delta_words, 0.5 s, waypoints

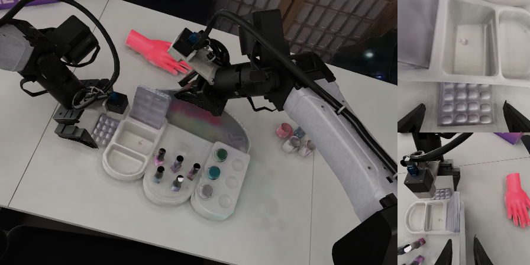R 88 548 390, -65 71 27, 36 -2 93, 23. L -61 688 371, 56 81 -17, -31 1 -95, 92. Camera 711, 19 86 47, 98 -21 0

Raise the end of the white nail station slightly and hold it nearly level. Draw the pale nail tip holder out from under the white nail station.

R right 4 down 10 near 2 tipnear 2 cw 1 tipright 1 close 1 L left 4 down 6 near 2 tipnear 1 ccw 1 tipleft 1
